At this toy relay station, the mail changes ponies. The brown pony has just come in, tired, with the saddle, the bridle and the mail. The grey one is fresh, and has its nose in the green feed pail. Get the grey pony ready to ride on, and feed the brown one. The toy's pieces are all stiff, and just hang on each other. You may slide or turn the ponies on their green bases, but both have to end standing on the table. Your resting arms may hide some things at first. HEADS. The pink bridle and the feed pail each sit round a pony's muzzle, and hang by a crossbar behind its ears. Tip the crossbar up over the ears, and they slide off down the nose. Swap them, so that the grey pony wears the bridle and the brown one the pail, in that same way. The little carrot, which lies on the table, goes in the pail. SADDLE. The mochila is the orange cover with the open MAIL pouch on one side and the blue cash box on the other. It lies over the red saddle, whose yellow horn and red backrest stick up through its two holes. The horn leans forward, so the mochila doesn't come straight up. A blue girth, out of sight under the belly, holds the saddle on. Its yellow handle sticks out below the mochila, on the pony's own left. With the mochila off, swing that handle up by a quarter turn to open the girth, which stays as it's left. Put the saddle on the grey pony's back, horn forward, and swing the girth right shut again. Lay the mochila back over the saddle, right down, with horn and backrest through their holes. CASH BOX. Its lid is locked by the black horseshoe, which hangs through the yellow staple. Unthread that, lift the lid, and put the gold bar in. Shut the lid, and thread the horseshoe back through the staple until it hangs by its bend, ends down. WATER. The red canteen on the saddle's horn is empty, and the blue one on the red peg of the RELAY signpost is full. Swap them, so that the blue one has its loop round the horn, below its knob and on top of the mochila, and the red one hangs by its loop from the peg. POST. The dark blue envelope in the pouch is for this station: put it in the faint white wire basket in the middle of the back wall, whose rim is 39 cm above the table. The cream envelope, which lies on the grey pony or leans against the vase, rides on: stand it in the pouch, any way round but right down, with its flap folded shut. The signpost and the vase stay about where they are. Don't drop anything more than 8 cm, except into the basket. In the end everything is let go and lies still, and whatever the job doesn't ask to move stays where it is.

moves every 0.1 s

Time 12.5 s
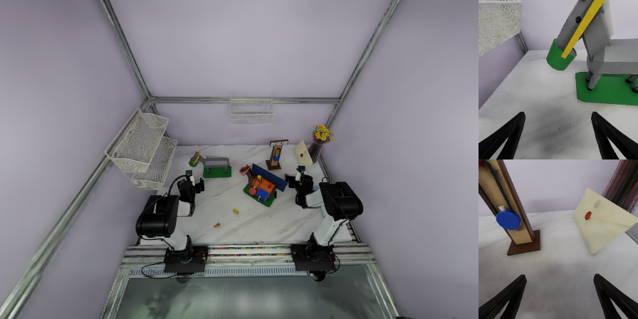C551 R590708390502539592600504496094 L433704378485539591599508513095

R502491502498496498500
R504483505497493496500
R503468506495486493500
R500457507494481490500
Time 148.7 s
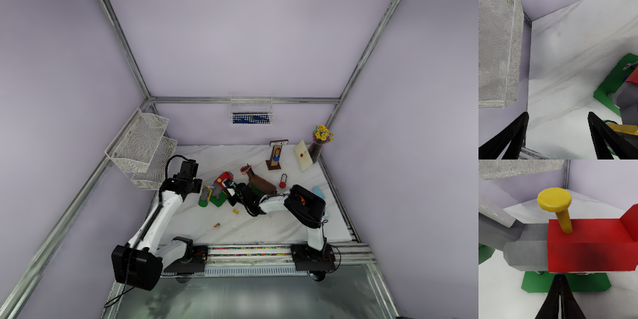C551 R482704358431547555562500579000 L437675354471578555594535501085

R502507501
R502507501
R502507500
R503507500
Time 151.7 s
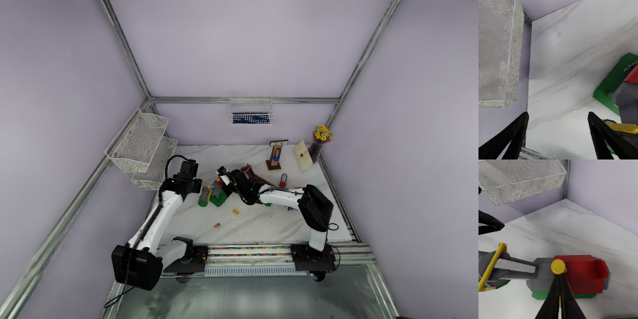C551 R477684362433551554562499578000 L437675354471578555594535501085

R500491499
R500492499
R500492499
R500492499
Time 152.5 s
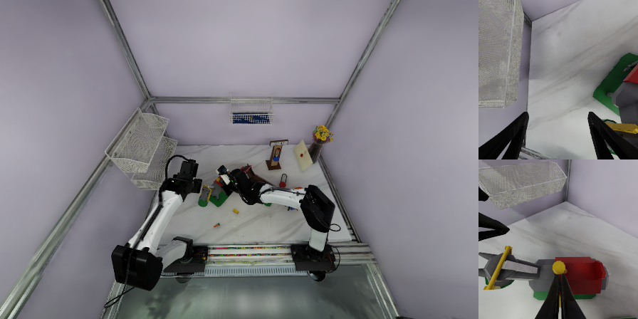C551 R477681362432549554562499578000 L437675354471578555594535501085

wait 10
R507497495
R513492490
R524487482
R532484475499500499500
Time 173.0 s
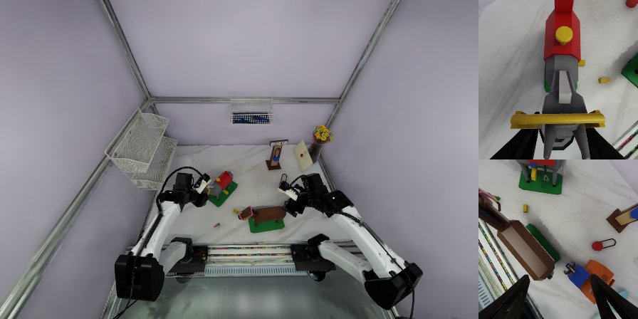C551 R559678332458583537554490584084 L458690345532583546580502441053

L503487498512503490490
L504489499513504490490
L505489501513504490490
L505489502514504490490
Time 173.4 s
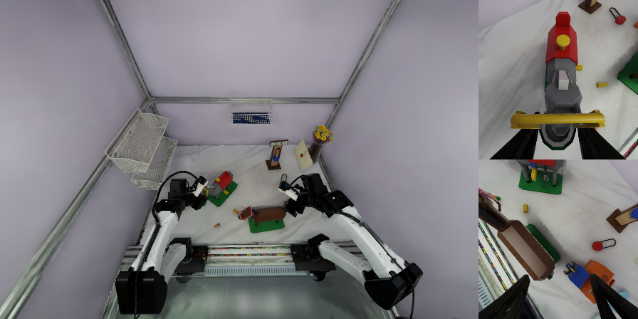C551 R559678332458583537554490584084 L457688344539573556581501441053

L504491501513504490490
L503492500514504490490
L503494500514504490490
L503494500516505490490
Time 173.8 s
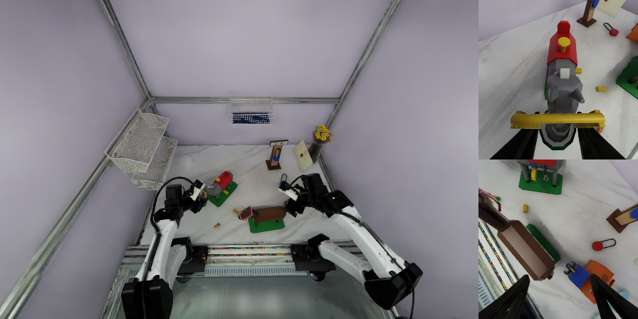C551 R559678332458583537554490584084 L456690342544564563582500442053

L503495499515505491490
L503495499514505492490
L503495499512506494490
L503497498510506496490
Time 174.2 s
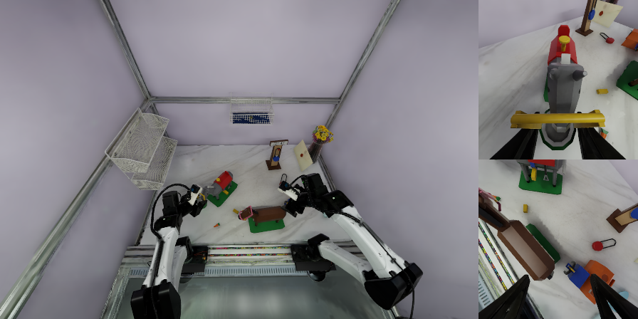C551 R559678332458583537554490584084 L455692341548554569582500443053

L500500495507505498490
L500502492505505499490
L499502492504505499490
L500501490503505499490
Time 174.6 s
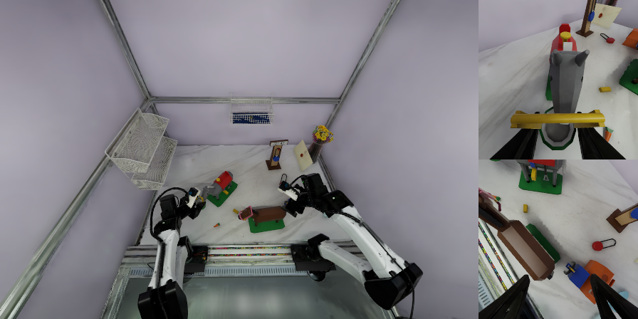C551 R559678332458583537554490584084 L453694340548552571582502443053

L501501489502505498490
L502500488501505498490
L503501488500505498490
L503501488500505498490
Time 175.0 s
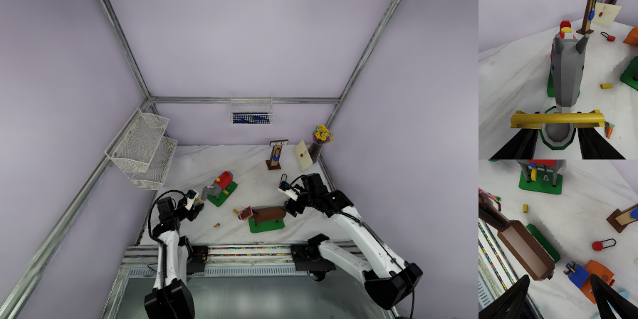C551 R559678332458583537554490584084 L451695338548551571582504443053

L503501489500505497490
L505501491500505497490
L507501494499506497490
L508500495499505497490
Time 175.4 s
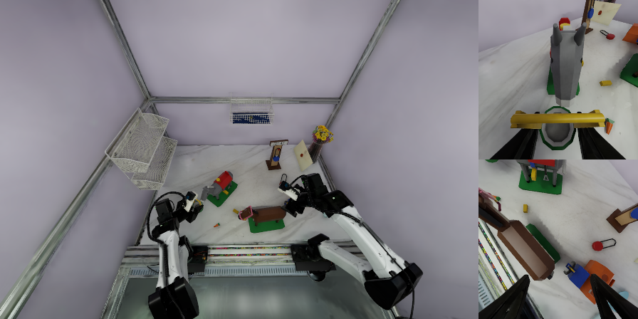C551 R559678332458583537554490584084 L450696337548551571581504442052

L507499496499504497490
L507498496499504497490
L507497496499504497490
L507497496499504497490
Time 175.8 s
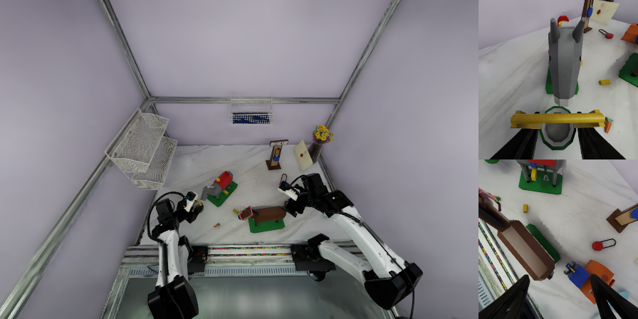C551 R559678332458583537554490584084 L451697336549552570581503441052

L506497497500503497490
L504496499501502498490
L502496500
L501497501
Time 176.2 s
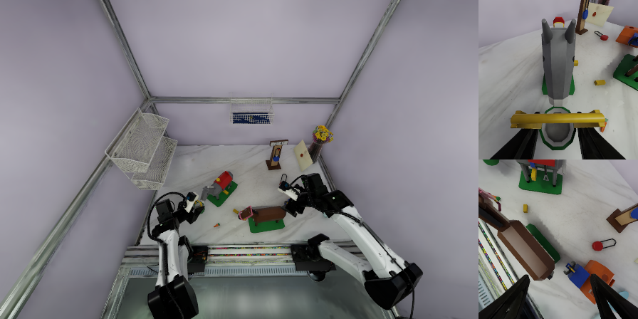C551 R559678332458583537554490584084 L452697335552551568579500439052

L500497501
L499497501
L498497501
L499498501
L499498501
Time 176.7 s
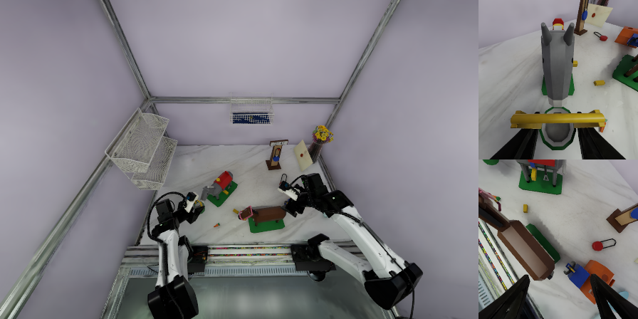C551 R559678332458583537554490584084 L452696335552551569579501439052

hold
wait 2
L501497493497499504490
L502494485493499507490
L506493475487497511490
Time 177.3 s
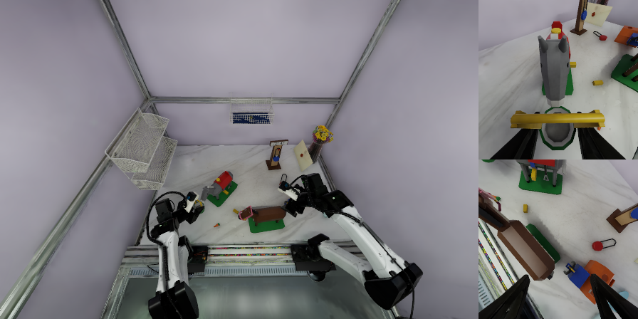C551 R559678332458583537554490584084 L453692334551552569579504439052

L510497467480495514490
L515504466474494514490
L513507470471490513490
L513506482472487513490
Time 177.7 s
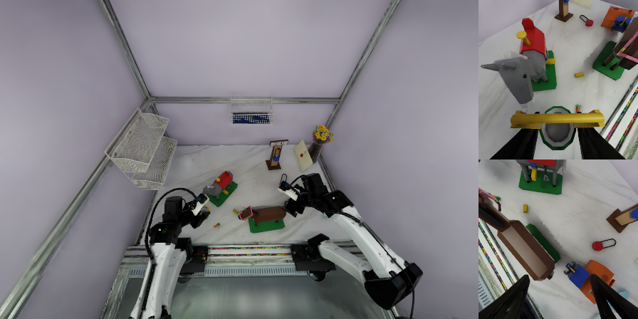C551 R559678332458583537554490584084 L464687324549568554571504430052

L513503494474484514490
L503505503482483512490
L504503515488483509490
L509499520494486506490
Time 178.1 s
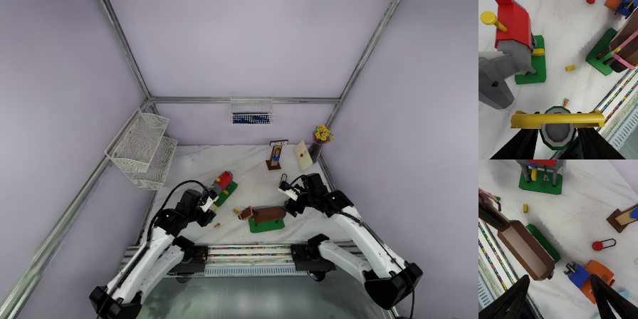C551 R559678332458583537554490584084 L471687322540582541574497432052

L523493523495492505490
L522494522497494503490
L524493526500495501490
L526493528502497498490
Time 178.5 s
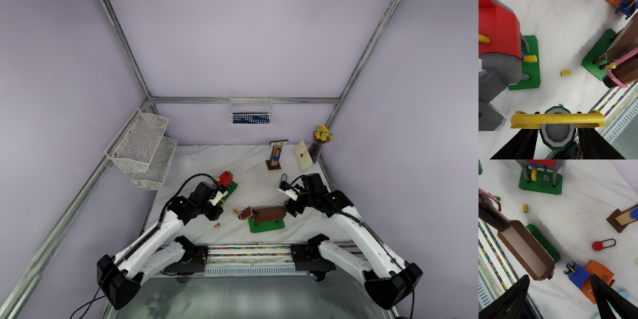C551 R559678332458583537554490584084 L479686326538586533573494432052

L533490531504500497490
L528492527504500497490
L530494527505502496490
L533494528505503494490
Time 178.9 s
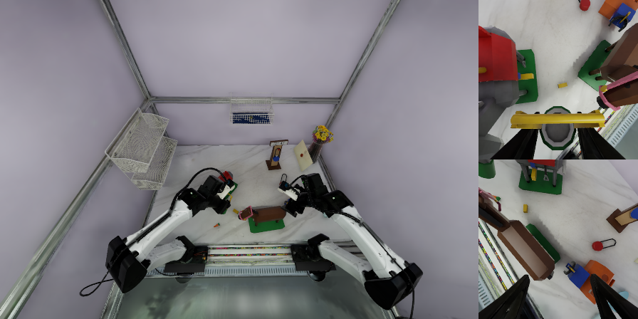C551 R559678332458583537554490584084 L488684333541585532571493430052

L540495531506505493490
L533495526506504494490
L534496525507505493490
L537495526508506492490
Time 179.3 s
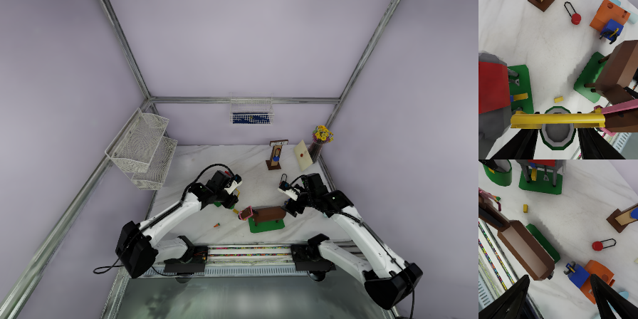C551 R559678332458583537554490584084 L498684339547582531566490426052

L543497530509508491490
L535498525508506493490
L536498524509507492490
L539498525510508491490
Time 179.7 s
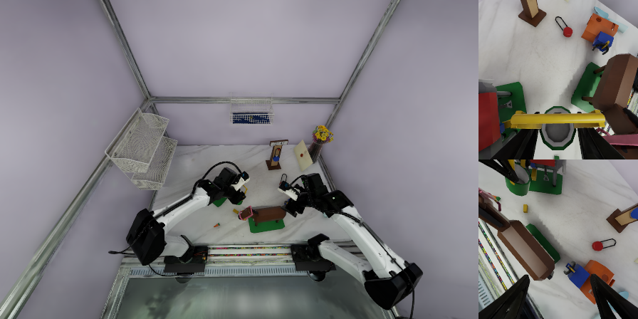C551 R559678332458583537554490584084 L508685345555578530560489421052

L546500527511509489490
L537500523510507491490
L538501521511508490490
L541500522512508488490
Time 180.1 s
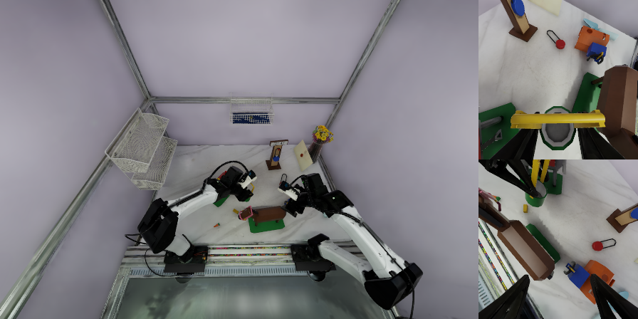C551 R559678332458583537554490584084 L518688350563572529552489415052

L548503524513510487490
L538502519511508490490
L538503517512508489490
L540503515514508487490
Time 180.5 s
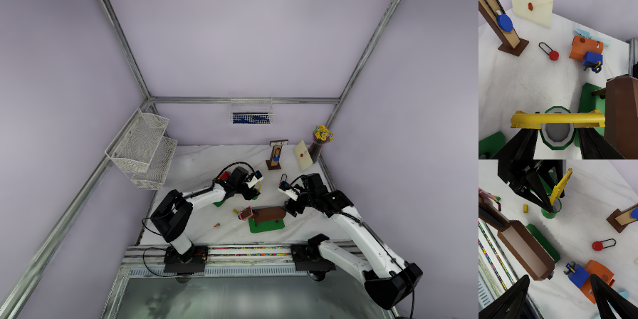C551 R559678332458583537554490584084 L529692354571564527543490410052

L544508515514509487490
L536508512512507489490
L528508509510506491490
L522505508510504491490
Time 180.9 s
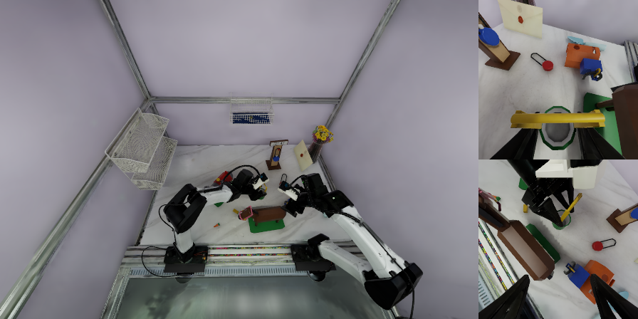C551 R559678332458583537554490584084 L538697356578557525535493407052

L519507507509504492490
L516511505508503494490
L513512503506502495490
L510511502506502496490
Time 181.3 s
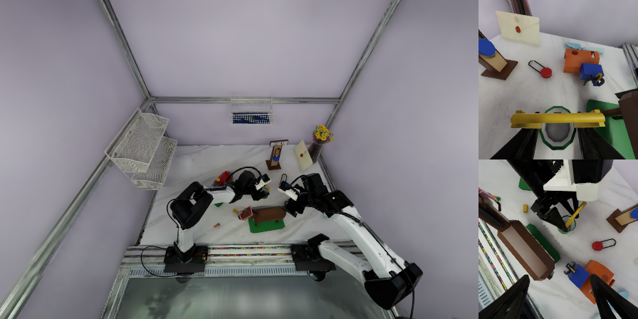C551 R559678332458583537554490584084 L543699357582551525531496405052

L508511501505501496490
L507513501504501497490
L506515500504501498490
L505516499503501499490
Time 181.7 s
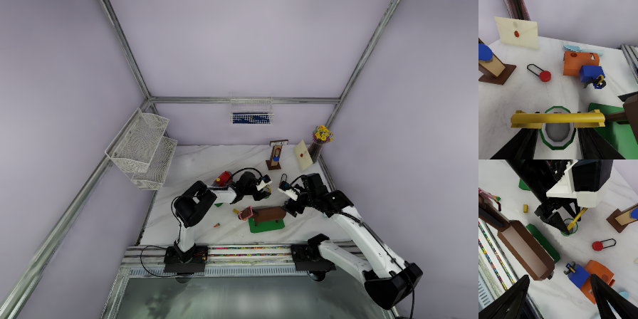C551 R559678332458583537554490584084 L545700358584548525530498404052

L503513499
L502510499
L501509499
L500509499
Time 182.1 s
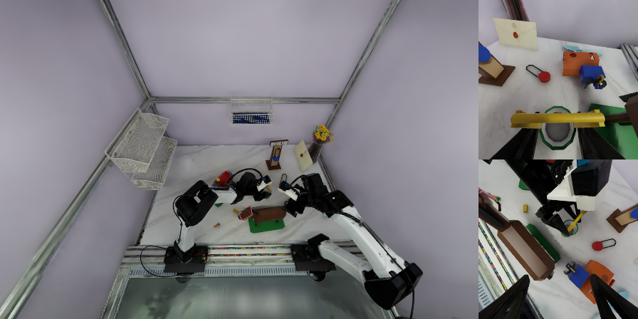C551 R559678332458583537554490584084 L546701358585547525529498404052

L500510499
L500510499
L499510499
L499507500
